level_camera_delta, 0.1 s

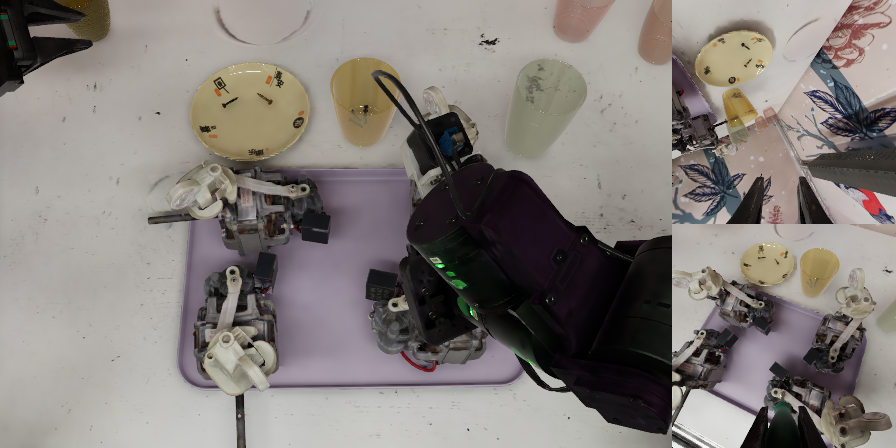R 78 500 222, -29 75 59, 91 2 42, 19. L -252 505 456, 67 54 51, -26 -47 84, 22. Camera 728, 0 90 44, 100 0 0

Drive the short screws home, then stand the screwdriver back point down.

R505517489495511493481 L500500500500500500501
